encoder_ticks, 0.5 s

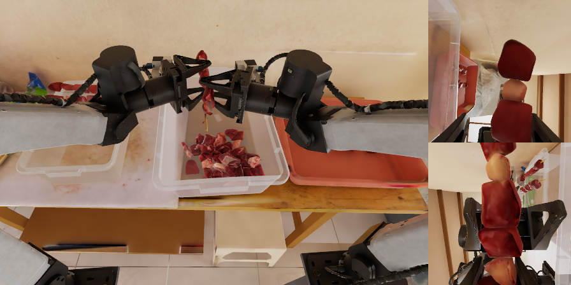R joints 30 86 45 40 -39 90, 316 -2 265, 34 94 -1, -2 -1 -100, 34. L joints -29 95 53 40 35 -90, 371 -3 252, 44 -90 -4, 5 -2 100, 66. Camera -59 11 570, 61 -5 -79, -7 -100 2
2395,3025,2558,2502,1599,3072,34,1721,3132,2647,2497,2445,1024,66

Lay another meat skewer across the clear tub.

2395,3025,2557,2502,1599,3072,0,1713,3149,2672,2512,2417,1020,61
